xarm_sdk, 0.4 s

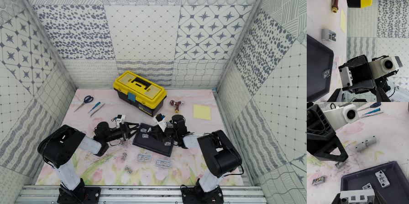R 307 -48 107, 25 91 -33, 87 -35 -33, 35. L 313 33 136, 38 -93 -6, 4 -5 100, 44. Camera -109 -63 886, 63 0 -77, 0 -100 0
right.set_servo_cartesian([307.1, -48.0, 106.9, -134.7, -62.3, 26.1])
right.set_gripper_position(345)
left.set_servo_cartesian([313.4, 33.0, 136.2, 93.2, 0.9, 22.2])
left.set_gripper_position(425)

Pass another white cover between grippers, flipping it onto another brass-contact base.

right.set_servo_cartesian([305.3, -28.0, 137.3, -130.4, -80.3, 33.9])
right.set_gripper_position(275)
left.set_servo_cartesian([312.8, 31.1, 148.8, 90.7, 0.5, 22.1])
